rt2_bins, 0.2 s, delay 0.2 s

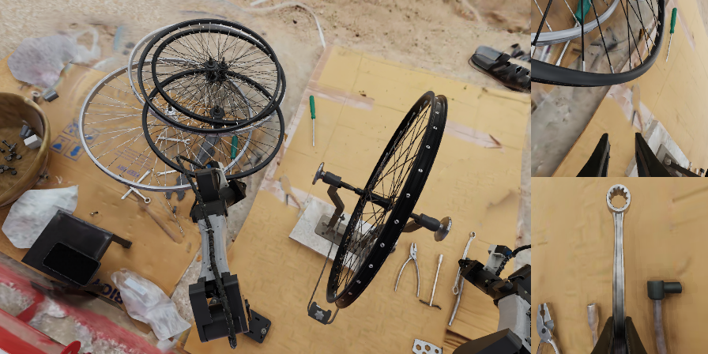R 477 -360 48, 52 28 -80, -4 -93 -36, 11. L 336 387 150, 70 -5 -71, 56 -58 59, 26. Camera 52 143 1040, 36 19 -91, 47 -88 0

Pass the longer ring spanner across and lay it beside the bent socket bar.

0 116 113 125 114 131 129 255 114 140 122 135 138 132 184
